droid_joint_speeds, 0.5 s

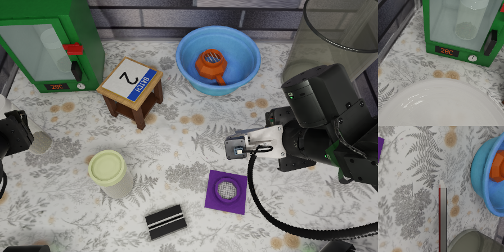R joints 36 64 73 -65 8 -69, 234 -160 260, 52 21 -83, 82 16 56, 4. L joints 1 42 45 -36 -12 -12, 267 347 250, 82 24 -52, 32 -95 6, 54. Camera -3 -2 709, 49 -2 -87, 0 -100 2

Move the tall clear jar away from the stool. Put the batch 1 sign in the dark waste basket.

[-0.35, -0.02, 0.07, 0.16, -0.02, -0.23, 1.00, 0.32, -0.21, -0.17, 0.00, 0.13, 0.10, 0.68]
